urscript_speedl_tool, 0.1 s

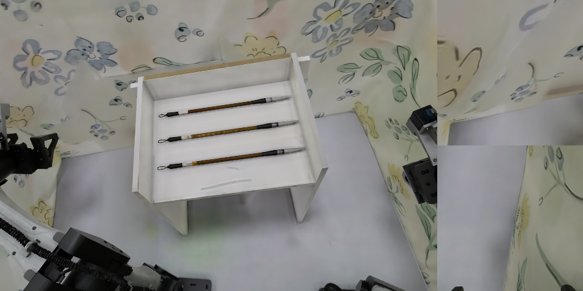R 313 568 218, 3 90 44, 95 -17 28, 62. L -472 533 320, 7 54 84, 100 0 -8, 94. Camera 853, -11 88 46, 99 12 0

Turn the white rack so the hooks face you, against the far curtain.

speedl(in_tool([-0.054, -0.053, 0.017, 0.05, 0.00, -0.71]), a=5) # right
rq_move(90) # right
speedl(in_tool([0.000, 0.000, 0.000, 0.00, 0.00, 0.00]), a=5) # left
rq_move(0) # left
